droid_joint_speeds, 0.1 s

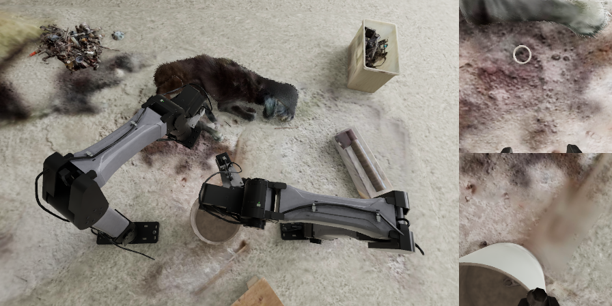R joints 79 84 77 -69 21 56, 110 -28 184, 37 15 -92, 36 -93 0, 14. L joints -36 100 83 -63 -1 -7, 297 107 125, 16 -7 -99, -47 -88 -1, 40. Camera -8 1 818, 34 -4 -94, -2 -100 4

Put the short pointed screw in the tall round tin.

[0.18, 0.04, -0.21, 0.31, -0.07, -0.30, 0.89, 0.05, 0.38, 0.30, -0.07, 0.01, 0.08, 0.56]
